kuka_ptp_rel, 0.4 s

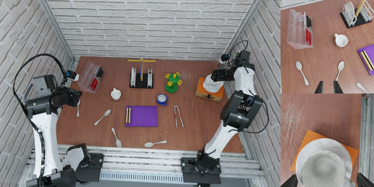R joints -21 113 102 -51 -14 -24, 472 -447 172, 50 5 -86, 11 -99 1, 83. L joints 19 55 69 -64 25 28, 249 313 293, 69 -21 -70, -30 -95 -1, 16. Camera -150 -5 932, 54 3 -84, 4 -100 -1

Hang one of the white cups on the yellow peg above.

R: PTP_REL {A1 0.33, A2 1.28, A3 -0.36, A4 1.79, A5 0.16, A6 0.31}
R: GRIP(83.6)
L: GRIP(15.3)
